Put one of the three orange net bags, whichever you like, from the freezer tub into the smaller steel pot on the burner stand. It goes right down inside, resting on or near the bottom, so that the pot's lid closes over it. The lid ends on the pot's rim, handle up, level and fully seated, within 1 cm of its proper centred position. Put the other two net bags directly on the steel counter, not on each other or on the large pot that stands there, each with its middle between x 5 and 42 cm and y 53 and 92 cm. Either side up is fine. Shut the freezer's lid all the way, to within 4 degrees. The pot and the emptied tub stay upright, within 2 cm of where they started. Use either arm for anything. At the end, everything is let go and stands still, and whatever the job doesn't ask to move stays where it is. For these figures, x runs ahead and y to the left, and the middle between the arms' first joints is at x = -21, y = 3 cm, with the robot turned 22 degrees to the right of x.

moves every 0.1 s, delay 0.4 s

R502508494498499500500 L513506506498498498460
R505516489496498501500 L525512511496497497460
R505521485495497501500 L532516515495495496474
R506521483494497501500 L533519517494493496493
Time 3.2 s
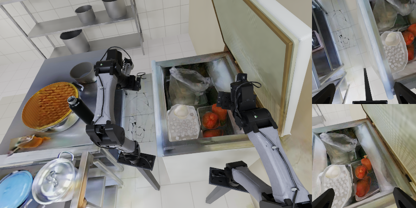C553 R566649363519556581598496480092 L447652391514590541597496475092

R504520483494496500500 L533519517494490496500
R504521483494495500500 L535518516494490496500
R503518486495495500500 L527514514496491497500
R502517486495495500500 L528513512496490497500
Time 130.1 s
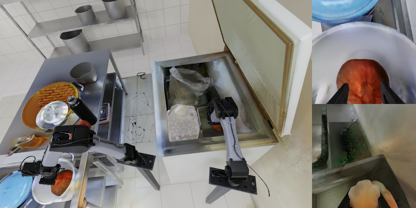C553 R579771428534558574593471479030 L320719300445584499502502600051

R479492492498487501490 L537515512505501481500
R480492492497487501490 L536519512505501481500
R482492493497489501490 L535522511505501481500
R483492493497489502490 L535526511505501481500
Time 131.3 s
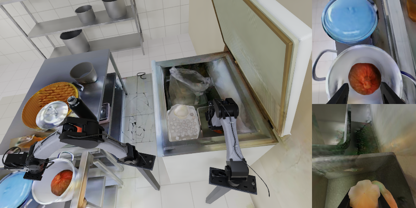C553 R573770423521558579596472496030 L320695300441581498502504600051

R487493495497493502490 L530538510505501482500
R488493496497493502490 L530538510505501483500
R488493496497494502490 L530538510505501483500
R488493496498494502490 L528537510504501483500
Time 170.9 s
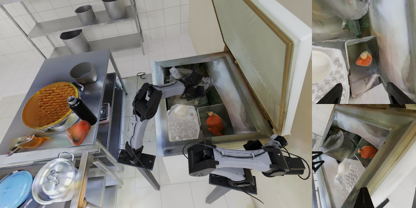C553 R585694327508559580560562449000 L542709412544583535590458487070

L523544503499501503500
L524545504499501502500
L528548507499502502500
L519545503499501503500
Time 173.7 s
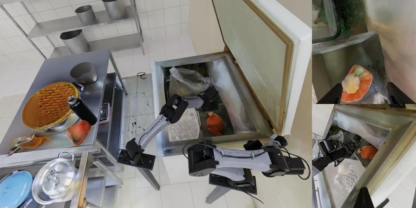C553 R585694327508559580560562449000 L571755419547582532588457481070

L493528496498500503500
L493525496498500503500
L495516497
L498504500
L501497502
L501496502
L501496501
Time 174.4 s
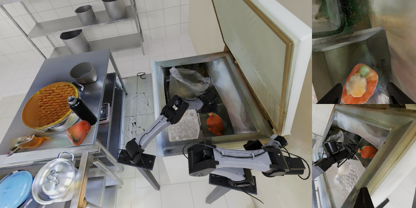C553 R585694327508559580560562449000 L568762417545584530589459482070

L501496501
L500497501
L500496501
L500497501
L500497501
L500497501
L500497501
L500497501
L500497501
L501509498
L503521495
L503533492
L503542488499501501500
L502531489
L504515494
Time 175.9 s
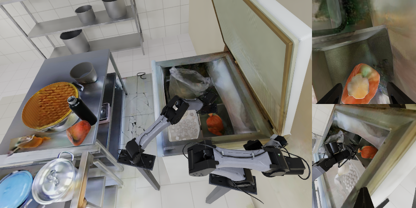C553 R585694327508559580560562449000 L569763418545584531589458482070

L505499499501500498460
L506494501502500498460
L503497499501500499460
L499500498499500501466
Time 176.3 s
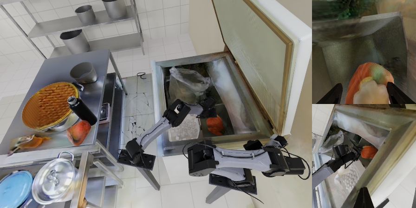C553 R585694327508559580560562449000 L568775414544585529590460481070

L499500498499500501469
L499500498499500500470
L499500498499500500471
L499500498499500501471
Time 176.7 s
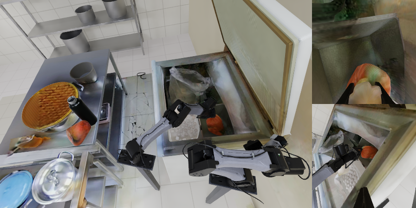C553 R585694327508559580560562449000 L570774415546583531589458480031

L499500498
L507488504502500497490
L514476509504500494490
L523461516508500490490
L532446523511500485490
L532446522511500485490
L531447522510500486490
L531447522510500486490
L531447522510500486490
L531447521510500486490
L532447521510500485490
L531449519509500485490
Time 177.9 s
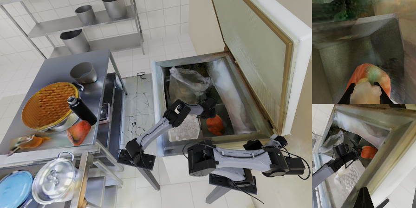C553 R585694327508559580560562449000 L570774415546583531589459480030

L531450518508501485490
L531450518508501485490
L531450518508501485490
L531450518508501485490
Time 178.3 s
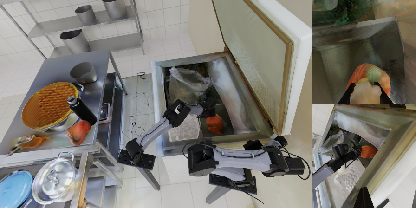C553 R585694327508559580560562449000 L570773416545583533589460480030

L531450517508501485490
L531450518508501485490
L530451517508501486490
L530452517508501486490
L529452516508501486490
L528454516507501486490
L528455515507501486490
L528455515507501486490
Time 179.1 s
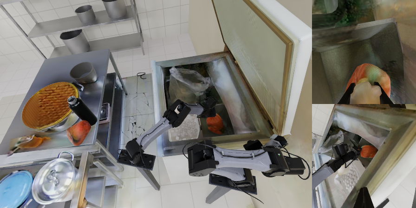C553 R585694327508559580560562449000 L570773417545583533589459480030

L528455515507501486490
L528455515507501486490
L528455515507501486490
L527455515507501486490
L526457514507501487490
L524460512506501488490
L521463510505501490490
L520464509504501490490
L519465509504501491490
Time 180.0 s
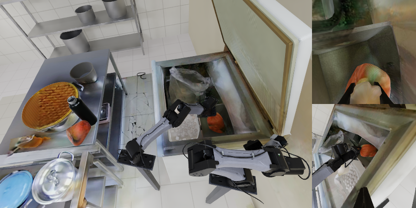C553 R585694327508559580560562449000 L572771418548580535588457479030

L519465509504501491490
L519466509504501491490
L518467508504501491490
L517469507503501492490
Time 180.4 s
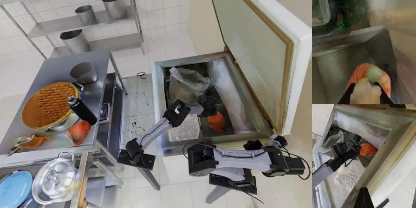C553 R585694327508559580560562449000 L573770419548580536588457478030

L516470507503501492490
L516469507503501492490
L513469504502501493490
L510467503502501494490
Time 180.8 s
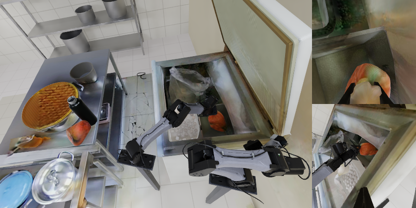C553 R585694327508559580560562449000 L574769419549579536587456478030

L508467501501501494490
L506465499501501495490
L505463499501501495490
L507459500501500495490
L510457502502500494490
L512458504502501493490
L512461504502501493490
L511465503502501494490
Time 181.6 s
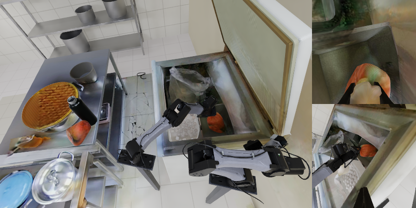C553 R585694327508559580560562449000 L571770417547581535588458479030

L510468502501501494490
L510469501501501494490
L509469501501501494490
L509469501501501494490
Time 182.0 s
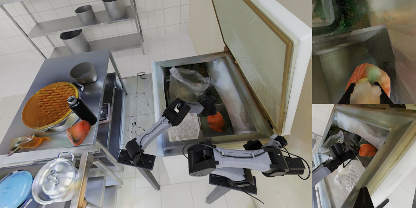C553 R585694327508559580560562449000 L571767418547581535588457479030

L510468502501501494490
L511467503502501494490
L512466503502501494490
L512466503502501493490
L512466503502501493490
L512466503502501493490
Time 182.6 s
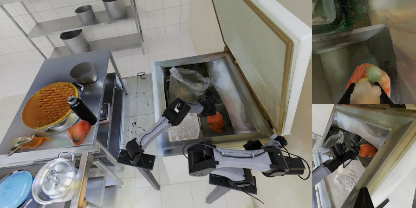C553 R585694327508559580560562449000 L571768417547581535588458479030

L500500500500500500490
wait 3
L496481497
L492464493500500499490
L488446489499500498490
L492427490500500496490
L498412494502500492490
L504426498503500492490
L500430495502500492490
L491437489500500495490
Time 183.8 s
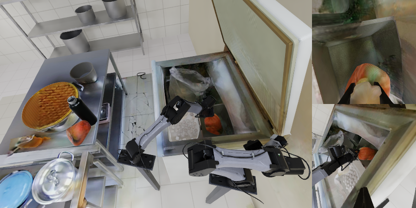C553 R585694327508559580560562449000 L564764413543585532590462480029

L478440481497500498490
L473436479497500499490
L471430480498499498490
L468426482498498497490
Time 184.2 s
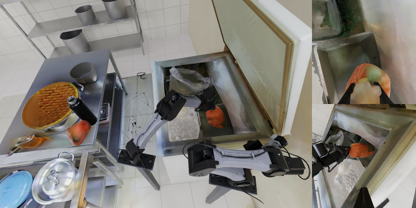C553 R585694327508559580560562449000 L565740413550579537587455478029

L465426483499497497490
L457432485498495498490
L448441487497493500490
L438453490495491502490
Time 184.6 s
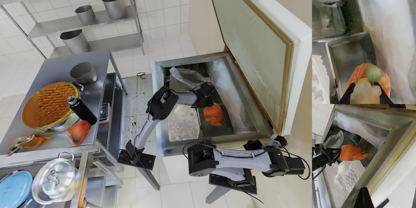C553 R585694327508559580560562449000 L558724408549579536587456478029

L432461491494489503490
L429467491493488504490
L430469489493488504490
L431469489493488504490
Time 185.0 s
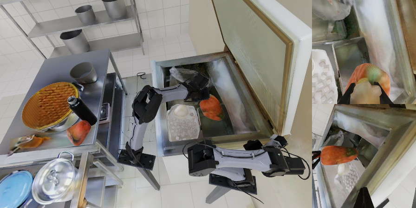C553 R585694327508559580560562449000 L546696405552576541586452480029

L431470489493488504490
L438477491493488503490
L444485493493489503490
L451492494493490503490
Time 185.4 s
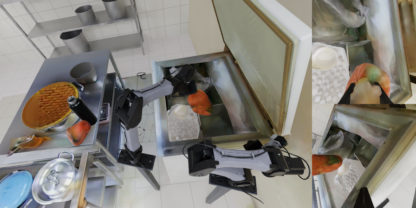C553 R585694327508559580560562449000 L526682405545577544588453491029

L466499494493493503490
L466498496494492503490
L464495499494492502490
L458489502495490501490
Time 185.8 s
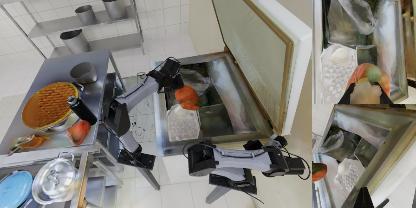C553 R585694327508559580560562449000 L509672405540578549589454501029

L464488502497491500490
L465485502498491500490
L465484502499491500490
L460485503498490500490
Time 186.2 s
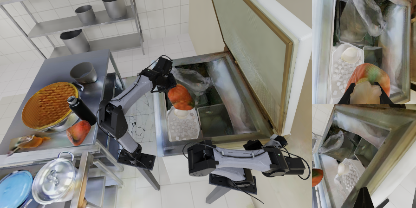C553 R585694327508559580560562449000 L498671405534581548589456511029

L466489502498491500490
L465491501498491500490
L465492500497491500490
L459492500497489500490
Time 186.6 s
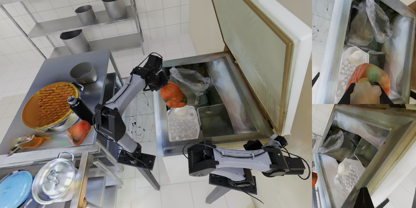C553 R585694327508559580560562449000 L485667408527581552587456522029

L466493500497491501490
L465492499498490501490
L465492497498490500490
L459492495497488500490
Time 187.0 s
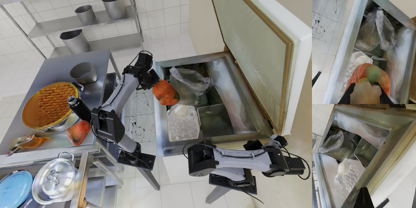C553 R585694327508559580560562449000 L473664410521582554584456533029

L464493495497489500490
L465493493497489500490
L465493491497489500490
L459493489497487500490
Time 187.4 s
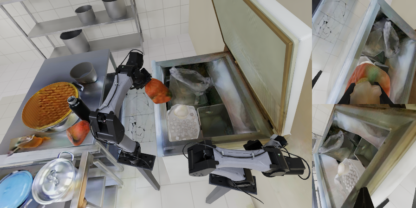C553 R585694327508559580560562449000 L463662411515582556580456542029

L466495491497489500490
L466495489497489500490
L466495487497489500490
L461495485496487500490
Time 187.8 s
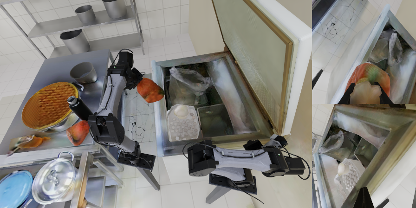C553 R585694327508559580560562449000 L449660410507582557572457554029

L467496487497489500490
L468496486497489499490
L467497485497488499490
L461497483496486499490
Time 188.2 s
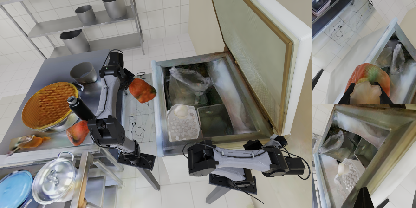C553 R585694327508559580560562449000 L438658408500582558566457562029

L468497485496489499490
L469497485497489499490
L468499484497489499490
L463499481496487499490
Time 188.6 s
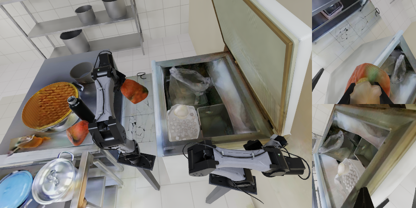C553 R585694327508559580560562449000 L425656404491582557555457572029

L469500484496490499490
L471499484497490499490
L469501484497490498490
L463503481497487498490
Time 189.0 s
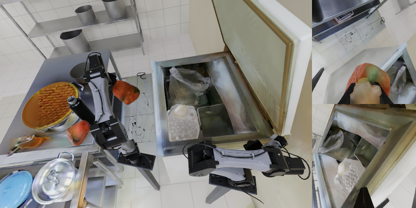C553 R585694327508559580560562449000 L413654400483582555544457579029

L470503484497490498490
L472503485497491498490
L471503483497490497490
L466503479497488497490
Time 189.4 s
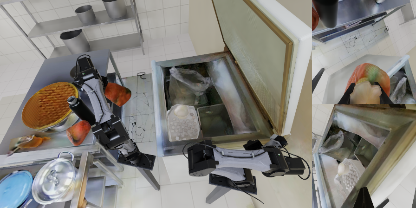C553 R585694327508559580560562449000 L401653394475582552533456584029

L471505483496490497490
L473508483496491496490
L472510481496490495490
L469512477495489494490
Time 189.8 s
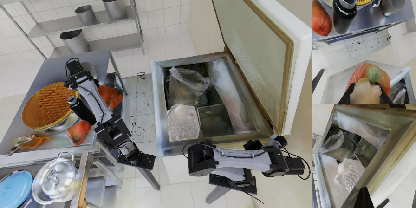C553 R585694327508559580560562449000 L393651389469581550523456587029

L472512481495490495490
L476512485496493495490
L480513488496494494490
L481514489496495494490
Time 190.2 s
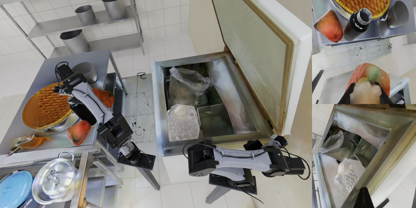C553 R585694327508559580560562449000 L382649380461580545510455589029

L482513490496495494490
L485514494497497494490
L487514497497498494490
L488514498497498494490
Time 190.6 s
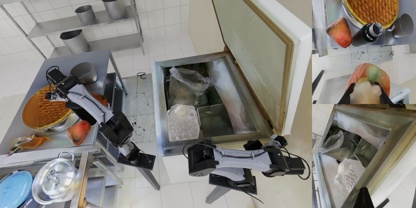C553 R585694327508559580560562449000 L376649374457580541503456590029

L488514498498498494490
L488513498498498494490
L488513498498498494490
L489513501498499494490
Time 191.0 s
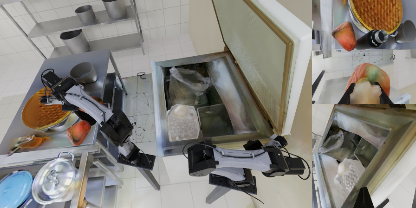C553 R585694327508559580560562449000 L373649370454580538498456590029

L491513503498501494490
L493513505498501494490
L494513505498501494490
L494513505498501493490
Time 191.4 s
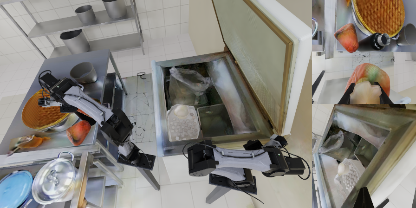C553 R585694327508559580560562449000 L371648368453580536495456590029

L494513505498501493490
L494514505498501493490
L495515505498501493490
L495515505498501493490
L495515505498501493490
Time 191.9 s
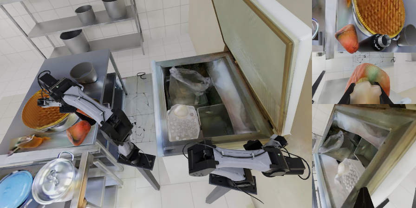C553 R585694327508559580560562449000 L370648368453580536495456590029

L495515505498501493490
L495515505498501493490
L495515505498501493490
L496514504498501494490
L499509502499501496490
L502504500
L503501499
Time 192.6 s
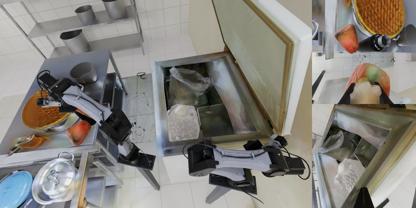C553 R585694327508559580560562449000 L370649369454581536494457590029

L503501499
L503501499
L503501499
L503501499
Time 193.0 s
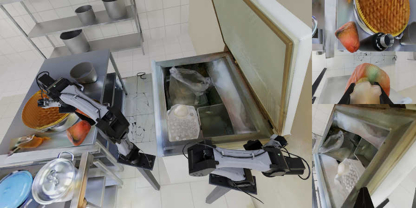C553 R585694327508559580560562449000 L368652369457583535493458591029

L503501499
L503501499
L503501499
L502501499
L502501499
hold
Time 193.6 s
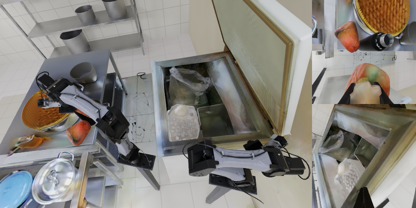C553 R585694327508559580560562449000 L368652370457583536493458590029

hold
hold
L492499487500495500490
L484499474500491500490
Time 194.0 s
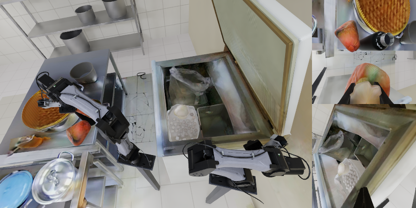C553 R585694327508559580560562449000 L369652369458583535493458591029

L479498468499489500490
L473498467499489501490
L470499471499491501490
L466501473499492500490
L471503482499494499490
L468504487500497500490
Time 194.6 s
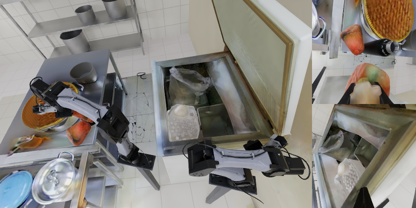C553 R585694327508559580560562449000 L364652361455583532484457589029

L465504489500498500490
L458503488
L463502489500498501490
L463503490
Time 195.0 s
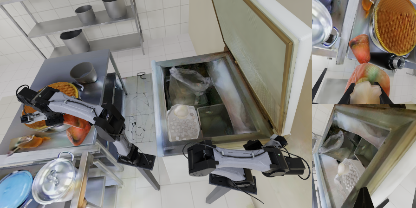C553 R585694327508559580560562449000 L354652351452584525474459587029

L462503491501500502490
L455503489501499502490
L463504491
L462507492
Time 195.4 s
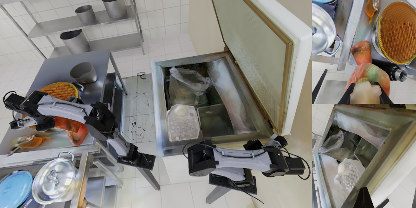C553 R585694327508559580560562449000 L344654346452585523471460587029

L462509493501500501490
L457510492
L466510493
L467515495501500501490
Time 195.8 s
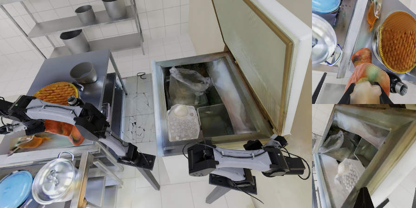C553 R585694327508559580560562449000 L332655342451584522469459586029

L467517497
L460519498501500502490
L463515499501500503490
L464518499501500504490
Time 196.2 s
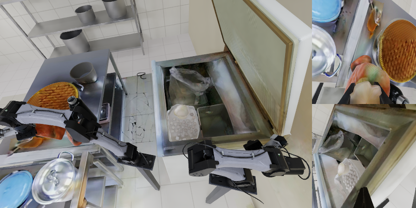C553 R585694327508559580560562449000 L321658338450584521467459585029

L464520500501501505490
L459522501501501506490
L463517501502501506490
L462519503502501506490
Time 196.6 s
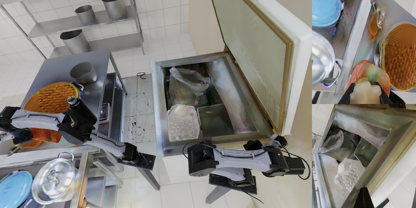C553 R585694327508559580560562449000 L312666337451585521466460585029

L464521505502501506490
L463524508502501506490
L470517508502501506490
L475521512502501505490
